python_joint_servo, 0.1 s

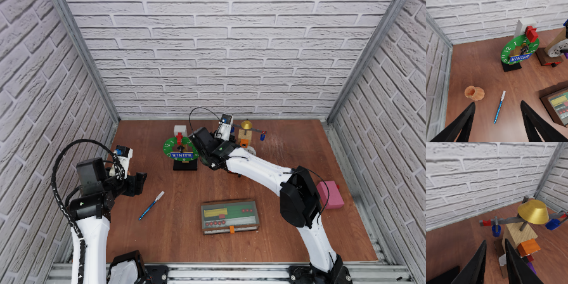R joints 49 126 111 -33 64 45, 464 -8 223, 86 -38 -34, -40 -92 1, 30. L joints 18 49 50 -43 23 18, 272 319 239, 76 -17 -63, -21 -98 2, 73. Camera -108 50 896, 62 0 -79, 0 -100 0
right.servo_j([0.852, 2.207, 1.946, -0.578, 1.116, 0.780])
right.gripper.move(0.030)
left.servo_j([0.308, 0.862, 0.877, -0.755, 0.404, 0.322])
left.gripper.move(0.073)

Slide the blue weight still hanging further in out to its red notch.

right.servo_j([0.852, 2.207, 1.947, -0.582, 1.118, 0.780])
left.gripper.move(0.072)
